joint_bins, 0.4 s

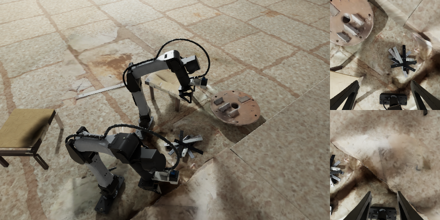R joints -4 76 96 -83 -4 -6, 277 -238 308, 46 3 -89, 5 -100 0, 48. L joints 17 80 101 -87 6 14, 274 295 312, 43 2 -90, 4 -100 -1, 93. Camera 408 -583 1112, -21 66 -72, 95 31 0

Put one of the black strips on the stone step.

179 134 116 140 151 177 113 152 138 119 122 117 154 255
